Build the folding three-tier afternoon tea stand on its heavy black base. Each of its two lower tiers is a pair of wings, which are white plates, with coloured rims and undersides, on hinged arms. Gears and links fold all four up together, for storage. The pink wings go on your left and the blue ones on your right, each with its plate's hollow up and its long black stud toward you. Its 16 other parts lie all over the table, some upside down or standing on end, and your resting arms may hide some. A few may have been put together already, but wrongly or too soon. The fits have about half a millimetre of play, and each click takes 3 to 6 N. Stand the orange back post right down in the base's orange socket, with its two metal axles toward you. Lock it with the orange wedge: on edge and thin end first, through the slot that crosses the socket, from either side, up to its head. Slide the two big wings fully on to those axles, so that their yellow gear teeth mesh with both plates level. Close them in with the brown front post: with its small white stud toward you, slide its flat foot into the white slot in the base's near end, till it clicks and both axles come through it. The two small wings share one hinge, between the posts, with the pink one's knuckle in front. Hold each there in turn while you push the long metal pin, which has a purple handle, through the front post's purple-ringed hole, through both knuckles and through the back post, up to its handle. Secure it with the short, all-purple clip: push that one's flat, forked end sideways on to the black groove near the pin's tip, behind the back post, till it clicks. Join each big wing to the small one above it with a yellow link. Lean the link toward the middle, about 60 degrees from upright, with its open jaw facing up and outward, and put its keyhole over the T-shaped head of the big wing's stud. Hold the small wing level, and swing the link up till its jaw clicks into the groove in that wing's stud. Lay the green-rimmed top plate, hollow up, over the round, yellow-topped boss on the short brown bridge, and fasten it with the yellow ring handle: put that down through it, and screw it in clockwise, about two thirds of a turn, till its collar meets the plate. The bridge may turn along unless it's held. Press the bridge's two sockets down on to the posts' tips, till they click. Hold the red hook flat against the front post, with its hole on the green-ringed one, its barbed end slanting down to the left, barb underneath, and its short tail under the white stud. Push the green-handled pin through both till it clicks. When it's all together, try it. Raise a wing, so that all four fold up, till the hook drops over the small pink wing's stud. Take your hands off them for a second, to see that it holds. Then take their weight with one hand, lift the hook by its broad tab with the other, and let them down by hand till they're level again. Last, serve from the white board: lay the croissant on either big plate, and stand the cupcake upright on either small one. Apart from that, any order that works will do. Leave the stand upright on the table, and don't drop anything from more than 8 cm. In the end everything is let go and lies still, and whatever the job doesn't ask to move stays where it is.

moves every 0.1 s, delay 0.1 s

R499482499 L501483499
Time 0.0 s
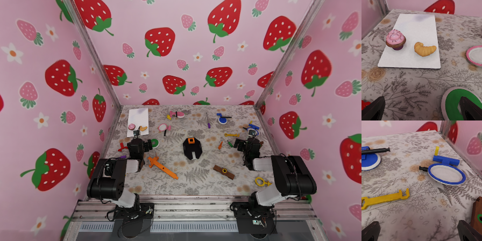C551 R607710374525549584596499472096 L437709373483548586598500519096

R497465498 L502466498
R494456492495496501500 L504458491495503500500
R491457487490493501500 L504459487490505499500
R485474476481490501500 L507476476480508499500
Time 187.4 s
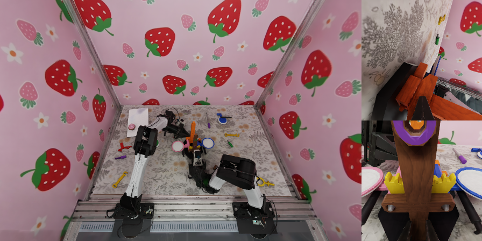C551 R523717352489526596599500511017 L517711383591535476538408509000

R499500504
R500500504
R499500504
R499500504
R499500503
R499500503
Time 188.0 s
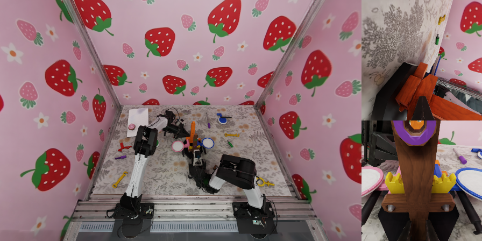C551 R523717353489526596599499511017 L517711383591536477538408509000

R499500503
R499500503
R500500503
R500500503
R500500502
R500500502
R500500502
R500500502
R500500502
R500500502
R500500502
R500500501500500500524 L498500508
R500500500500500500524 L496499517
R501500500500500500520 L493490514502500502500
R500504495 L487481506504500503500
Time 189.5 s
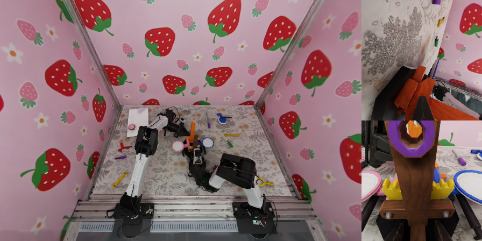C551 R523716354490525596600501510039 L517711386590536476538408509000

R499503483499498498500 L480471495505500506500
R499501474498498498500 L478459493510500508500
R501501472498498498500 L480453494513501507500
R509496474498499497500 L478450491515501508500
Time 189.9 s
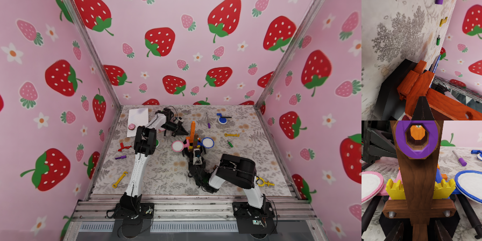C551 R522716353489525596599501511039 L513706385588540476543410510000

R517490481498501498500 L475456488515501510500
R522487483497502498500 L471462484514501512500
R534480493494502498500 L463462481517501515500
R547476503491502497500 L458461479519501518500
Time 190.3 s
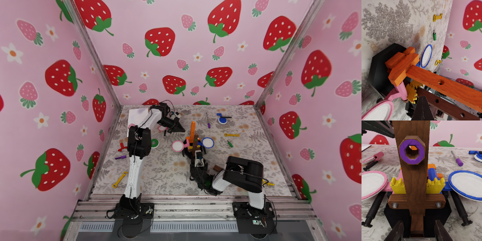C551 R525712349488526596599501512039 L507693381585550481550414500000

R549481513489502496500 L456465478520502519500
R543491518486500495500 L457470480520502519500
R527508510485496492500 L464480483517502516500
R520516512484494491500 L465486483516502516500
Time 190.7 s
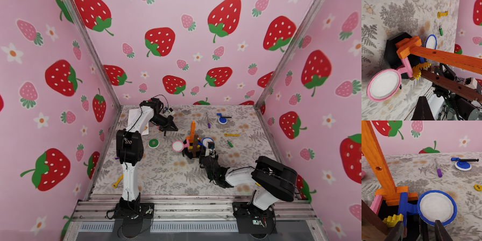C551 R540700357495530595600506503039 L495682375576564490563423486000

R515513518484494493500 L464487484516502516500
R510508519486494496500 L466485486516502515500
R510505522486495497500 L465482486517502515500
R509507522486494497500 L465481485517502516500
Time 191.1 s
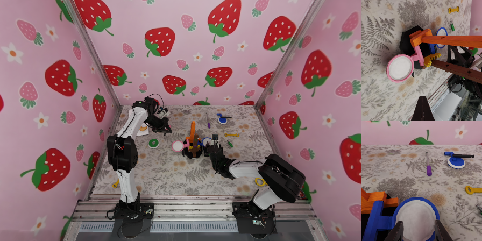C551 R548702367498542591600502501039 L486678369567574496572434478000

R508508522486495497500 L465483485516502516500
R510512524485495497500 L464483485516501516500
R509518523483495497500 L463484485517501516500
R508520520483495497500 L464486485516501516500
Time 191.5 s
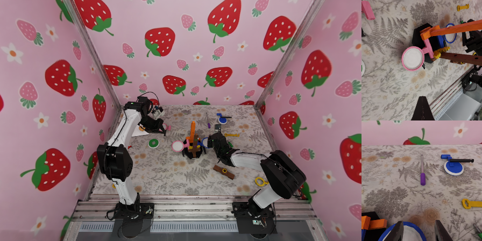C551 R554700379498549587600503500039 L478673364557582506579447470000

R506521521483495497500 L464487486516502516500
R502522522483495497500 L464489487516502516500
R501523524483496498500 L464491487516502516500
R497527524484496498500 L464495487516502516500
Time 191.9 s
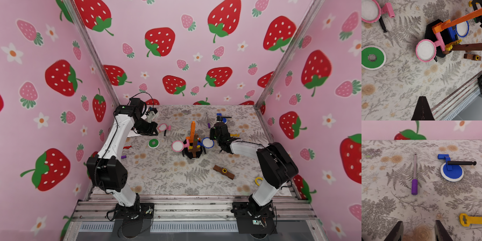C551 R559702392499558581600502499039 L469669358546587515585461464000

R493531522484496498500 L465498489516502516500
R490533518485496498500 L467500492516501515500
R490529510487497499500 L473499498515501513500
R489525503489497499500 L476503500514501512500
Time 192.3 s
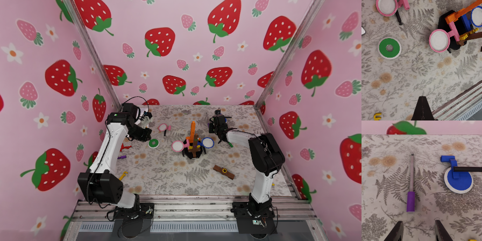C551 R559708404500566575600501500039 L460670351536590523588475460000

R489521500491497499500 L479505502514501511500
R488519499492498499500 L479507502513501510500
R489518498493498499500 L481504504513501509500
R491517496493498499500 L484501507513501508500
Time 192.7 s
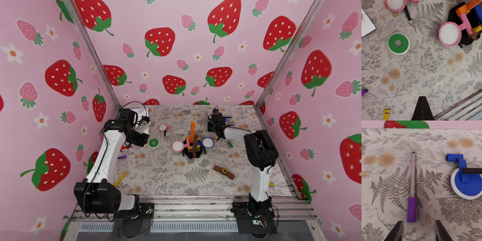C551 R558712408500569573600501500039 L455673348530591528589484458000

R491515495493498500500 L486500507512501507500
R491514495494498500500 L487500507511500507500
R491514495494499500500 L486500506510500507500
R491514495494499500500 L487500506510500507500
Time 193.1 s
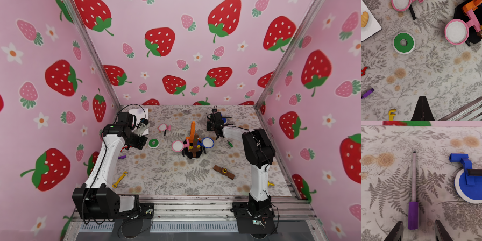C551 R557713411499570572600501500039 L453675347527591531589489456000

R491514494494499499500 L488499506510500506500
R492512492494499500500 L490497507509500505500
R493511490494499500500 L491495508508500504500
R493510489495499500500 L492494509508500504500
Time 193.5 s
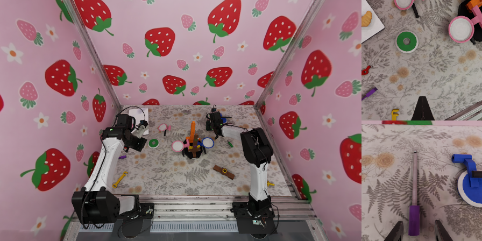C551 R556715412500571571600500500039 L451677347525591533589492456000

R493510489495499500500 L493494508507500504500
R493510489495499500500 L494494507507500504500
R494509490495499500500 L494494507507500503500
R495507492496499500500 L495495506506499503500
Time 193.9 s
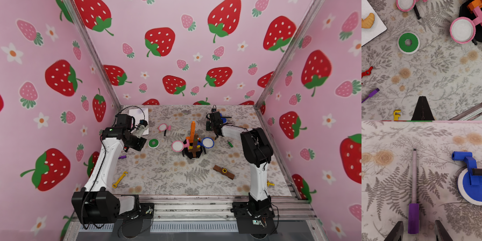C551 R556715411500572569600500500039 L451676347524591535589494456000

R495505495 L496497504504499502500
R496503497 L498499503
R498501499
hold
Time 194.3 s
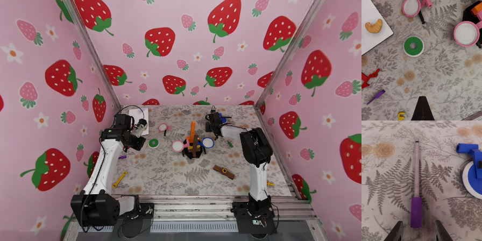C551 R555717409499574567600500501039 L449675349521589540590498456000

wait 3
R500503505
R500507508
R500508510
R500506511
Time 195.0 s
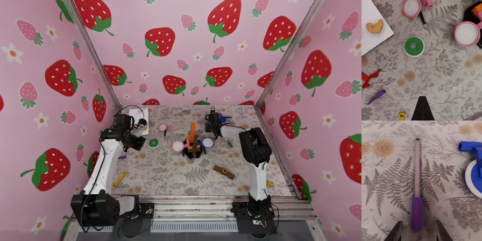C551 R555719410499575566600500501039 L449675349521589540590498456000

R500502512
R500499512503500501500
R500499512503500501500
R501501512503500501500
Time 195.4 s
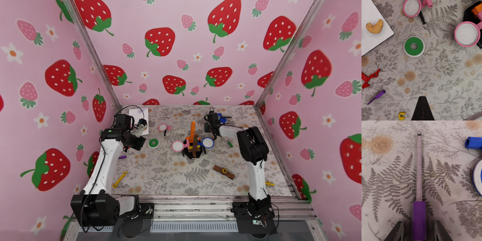C551 R554722411499576565600500502039 L449675349521589540590498456000

R501501512503500500500
R502499511503500500500
R503498508
R504498506
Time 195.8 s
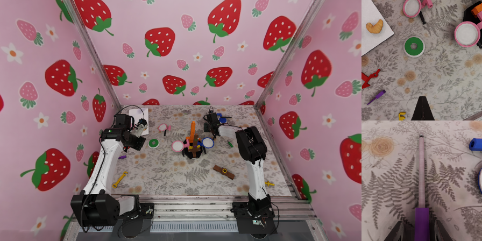C551 R553723413499575566600500502039 L449675349521589540590498456000

R504498505
R504498506
R504498506
R504498505
R502498504
R500498502
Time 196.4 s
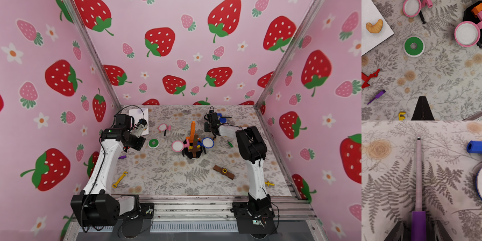C551 R554723414499574567600500501039 L449675349521589540590498456000

R499498501
R499498501
hold
hold
hold
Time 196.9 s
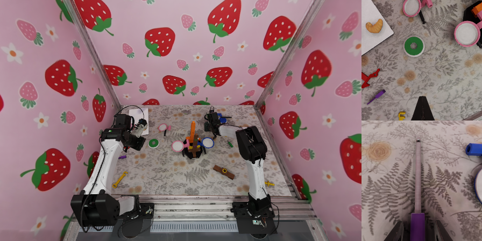C551 R555723415499574567600500501039 L449675349521589540590498456000

hold
hold
R500500499500500500461
R500500499500500500461
R500500499500500500483
